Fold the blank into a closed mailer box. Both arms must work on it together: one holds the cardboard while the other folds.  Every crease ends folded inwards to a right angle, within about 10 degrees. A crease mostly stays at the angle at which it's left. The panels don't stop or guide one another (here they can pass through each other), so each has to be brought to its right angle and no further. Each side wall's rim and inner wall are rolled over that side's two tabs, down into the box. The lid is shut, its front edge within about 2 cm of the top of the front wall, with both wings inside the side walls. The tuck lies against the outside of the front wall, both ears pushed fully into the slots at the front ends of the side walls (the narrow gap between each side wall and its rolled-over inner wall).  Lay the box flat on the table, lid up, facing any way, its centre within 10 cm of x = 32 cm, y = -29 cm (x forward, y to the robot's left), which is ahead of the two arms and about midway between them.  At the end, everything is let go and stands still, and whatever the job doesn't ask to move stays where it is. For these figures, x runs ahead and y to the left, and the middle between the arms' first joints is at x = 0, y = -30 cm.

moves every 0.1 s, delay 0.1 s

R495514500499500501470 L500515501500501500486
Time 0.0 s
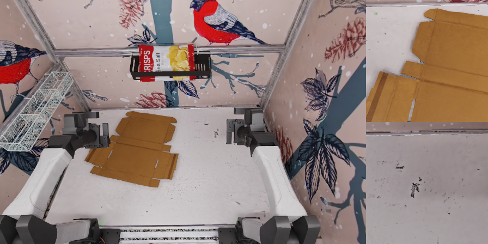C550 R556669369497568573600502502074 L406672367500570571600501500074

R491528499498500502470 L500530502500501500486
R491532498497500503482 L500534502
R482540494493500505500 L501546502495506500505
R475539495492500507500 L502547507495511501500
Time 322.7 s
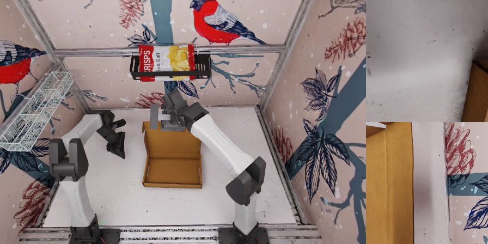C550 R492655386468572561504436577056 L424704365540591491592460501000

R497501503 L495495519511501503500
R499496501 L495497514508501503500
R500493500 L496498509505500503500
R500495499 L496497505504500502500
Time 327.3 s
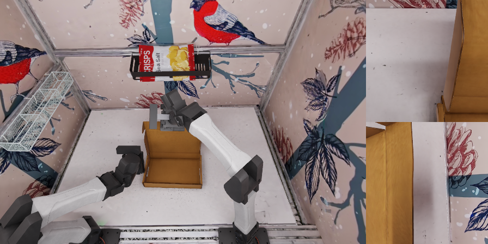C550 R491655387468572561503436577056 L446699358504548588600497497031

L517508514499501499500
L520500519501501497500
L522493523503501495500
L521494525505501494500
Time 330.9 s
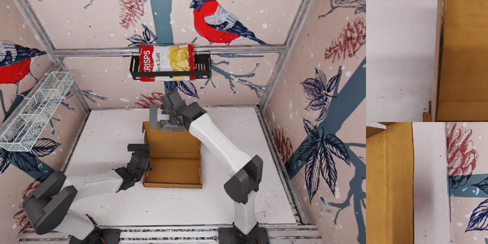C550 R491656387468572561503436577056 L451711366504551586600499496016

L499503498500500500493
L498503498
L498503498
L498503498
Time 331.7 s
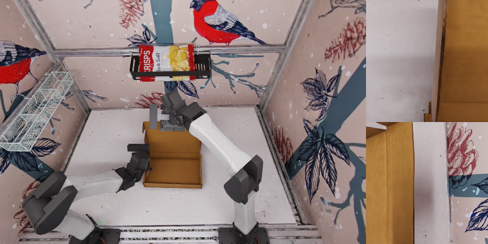C550 R491656387468573561503437577056 L451711366505551586600498496009

L498503498
L498503498
L498503498
L498503498
L498503498
L498502498
L498502498
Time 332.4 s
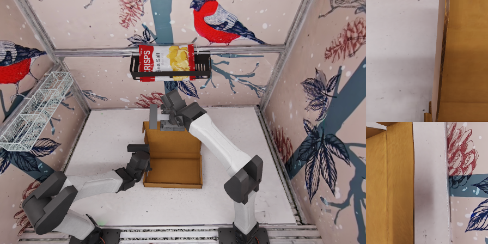C550 R491656387468573561503437577056 L451711366505550586600498496009

L499501499
L499501499
hold
hold
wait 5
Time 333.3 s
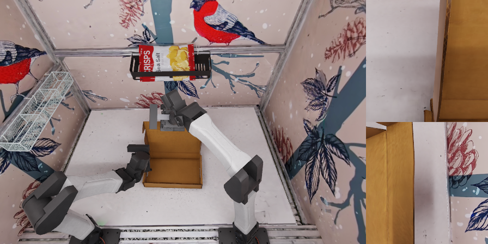C550 R491656387468573561503437577056 L451711365504551586600498496009

hold
hold
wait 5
L501499501500500500513
L501498501500500500513
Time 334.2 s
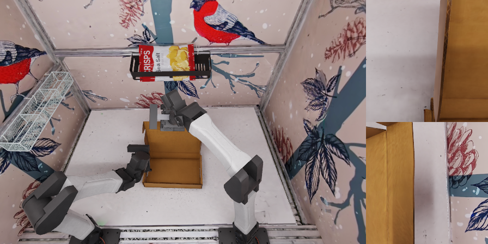C550 R491656387468573561503437577056 L451712365504552585600499496013

L501498501500500500506
L501497502
L502497502
L502496503
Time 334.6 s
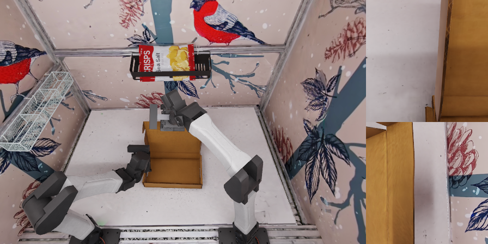C550 R491656387468573561503437577056 L451712365504552585600499496022

L502497503
L501497494
L501498486
L499499474
L497500466
L493503465
L491506470500497500500
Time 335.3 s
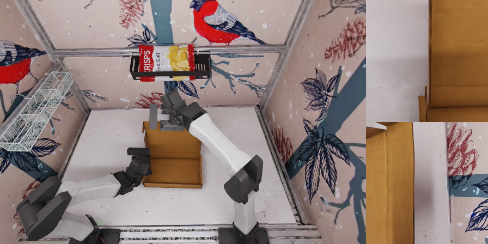C550 R491656387468573561503437577056 L452711360507551586600498493022

L489507474500496501500
L490507476500496501500
L490506479500496501500
L490505482500497500500
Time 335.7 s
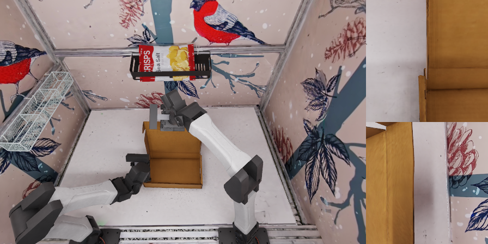C550 R491656387468573561503437577056 L452711353506552585600498493022

L489505484500497500500
L490506484
L491506484
L492506486
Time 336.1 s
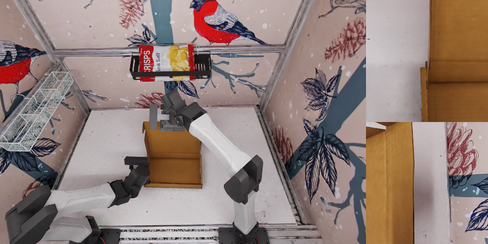C550 R491656387468573561503437577056 L452711350506551586600498494022

L491505489
L491504491
L491505492
L492505492
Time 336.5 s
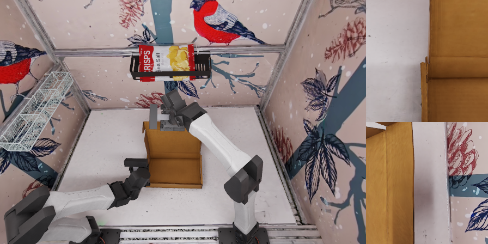C550 R491656387468573561503437577056 L452711348506552585600498495022

L492505493
L492505493
L493504495
L496502497
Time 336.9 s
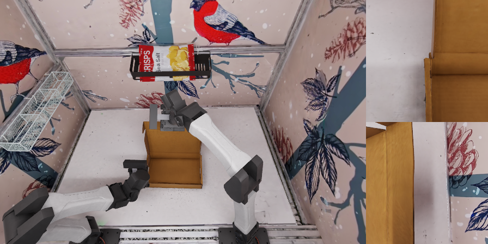C550 R491656387468573561503437577056 L450713347505552585600499495022

hold
hold
hold
hold
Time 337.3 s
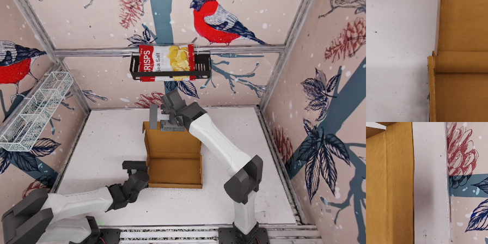C550 R491656387468573561503437577056 L450713346504551586600499496022

hold
L502500500500500500495
L503500500500500500495
L503500500500500500493
L502500501500500501494
L501500501500500501495
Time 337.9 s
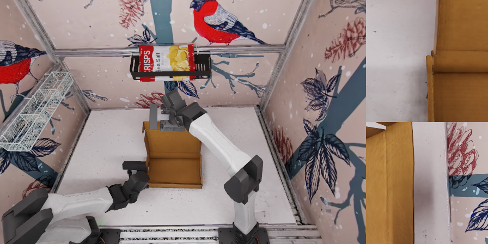C550 R491656387468573561503437577056 L450713346504551586600498496012

hold
hold
hold
L502500501
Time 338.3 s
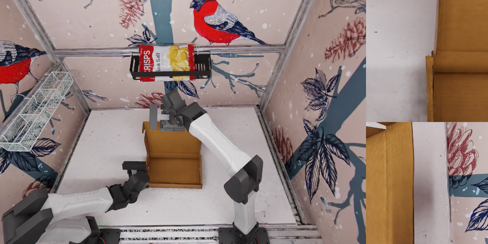C550 R491656387468573561503437577056 L450713346504551586600499497010

L502500501
L502499501
L502498502
L502497502500500499506
L502497502500500499506
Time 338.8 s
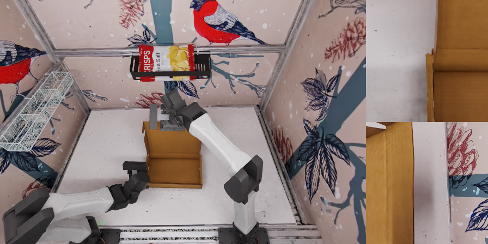C550 R491656387468573561503437577056 L450713346503552586600499496011

L502497502
L501498501
hold
hold
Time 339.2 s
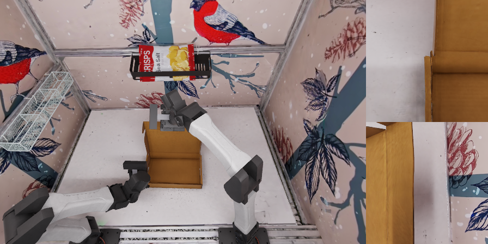C550 R491656387468573561503437577056 L450713346504551586600499496016

L502500500
L503500500
L504500500
L505501500
L505501499
L505501499
L504500499
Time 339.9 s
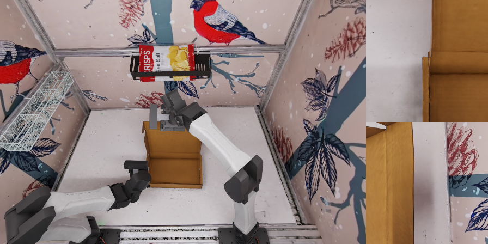C550 R491656387468573561503437577056 L451713347504552586600499496016

L503500499
L503500499
L502500499
L502500499
L502500499
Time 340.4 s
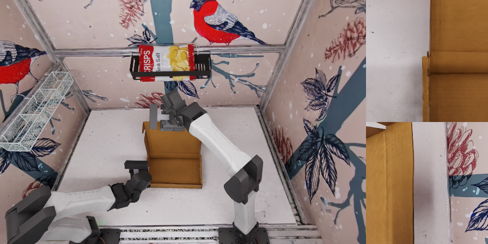C550 R491656387468573561503437577056 L451713347504552586600499496016

hold
hold
hold
hold
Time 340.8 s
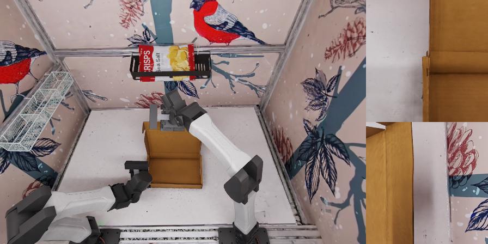C550 R491656387468573561503437577056 L452713346504552586600499496016

L493503495498499503514
L485506490496498507514
L482498487495499508507
L481487485495499508500
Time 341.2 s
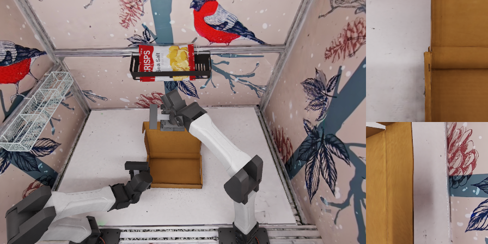C550 R491656387468573561503437577056 L450714345502554584600502497031

R498498502502499501500 L488473489498501504500
R495495504503499502500 L493467492499503500500
R492498504504497503500 L493477491497506499500
R488499504506496505500 L491488489493509499500
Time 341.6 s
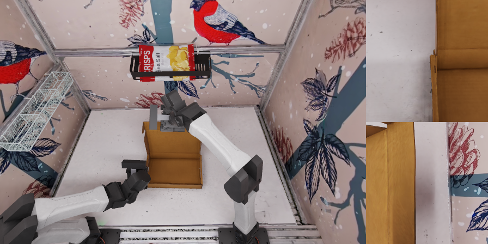C550 R491656387468573561503437578056 L449706342502555584600503496030

R490506504506497504500 L488499485485513498500
R491505503506497505500 L486504484480516497500
R493500503507498505500 L485501486478517494470
R494497501507499505500 L487498488478518492470
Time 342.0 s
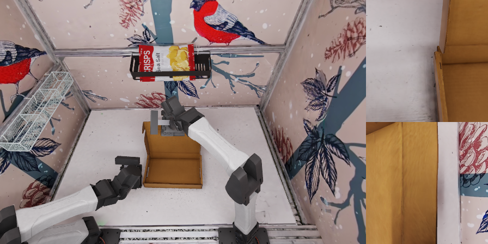C550 R492665386470575558501439579056 L444704341509564577600498491023

R495494495506499505488 L486496493479517491484
R498493491505500504488 L486495495479516491500
R497488483505501504488 L485497498478514491500
R498489475503502502495 L484500500477513492500
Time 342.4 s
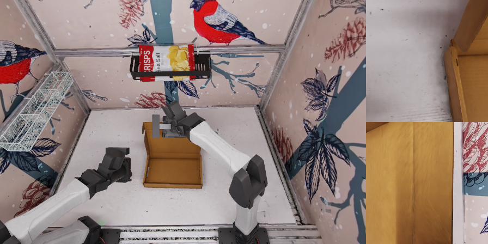C550 R493669385469575559501439579040 L437702342517574565599488488000

R496489469503503503488 L483504501476511493500
R498491464503504502500 L483504501475510493500
R500492461503505502489 L485503503475509492500
R500490460504505503500 L486502506475508492500
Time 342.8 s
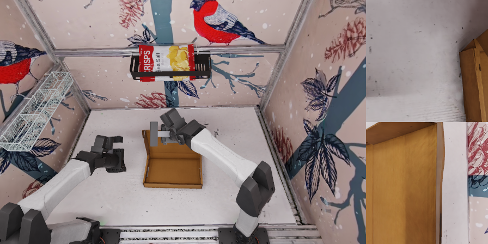C550 R491668374468575559501438579026 L429702348524587543597478491000

R501492460504506504491 L490501508476507491500
R501496460504506504500 L493501508476507491500
R500501462505506504495 L497500510476506491500
R499504463505505505500 L499499512477505491500
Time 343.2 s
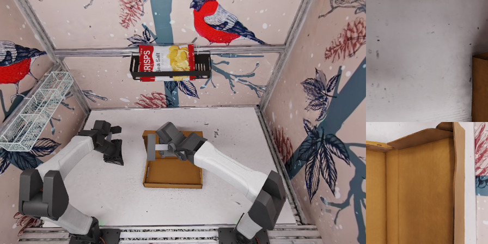C550 R491669360468574559502438578016 L424702356529593521596471496000

R497506467505505506500 L502499516479504492500
R494505471506505508500 L504499517480503492500
R491505476506505509500 L506501521484502493500
R490507479506504510500 L508503525488501494500
